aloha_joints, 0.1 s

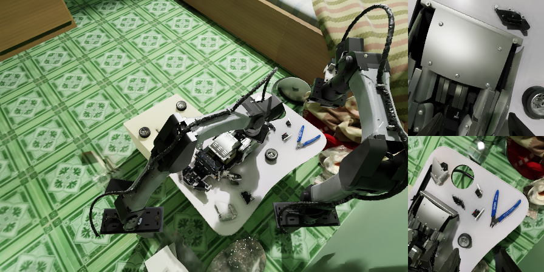R joints -10 84 87 -73 -6 11, 311 -335 494, 33 4 -94, -32 -94 -15, 42. L joints -61 134 118 -58 -13 -29, 288 -138 344, 33 -13 -94, -49 -87 -5, 66. Camera -181 34 1121, 52 1 -86, -3 -100 -3
[-1.058, 2.337, 2.061, -1.010, -0.221, -0.510, 0.71, -0.170, 1.468, 1.510, -1.282, -0.098, 0.195, 0.45]

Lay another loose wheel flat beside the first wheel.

[-0.908, 2.186, 1.883, -0.902, -0.143, -0.330, 0.71, -0.170, 1.468, 1.510, -1.282, -0.098, 0.195, 0.45]
